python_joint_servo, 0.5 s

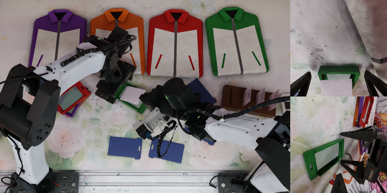R joints 47 94 35 23 -11 -97, 254 15 66, 40 70 -59, 30 51 81, 0. L joints -31 117 78 -51 12 -90, 297 88 19, -11 -18 -98, 86 -50 0, 89. Camera 1 -2 872, 30 1 -95, 0 -100 -1
right.servo_j([0.820, 1.648, 0.606, 0.395, -0.190, -1.695])
right.gripper.move(0.000)
left.servo_j([-0.535, 2.034, 1.356, -0.896, 0.218, -1.575])
left.gripper.move(0.089)

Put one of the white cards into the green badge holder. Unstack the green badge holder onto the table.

right.servo_j([0.816, 1.635, 0.643, 0.353, -0.183, -1.692])
left.servo_j([-0.529, 2.032, 1.367, -0.904, 0.218, -1.565])
left.gripper.move(0.090)
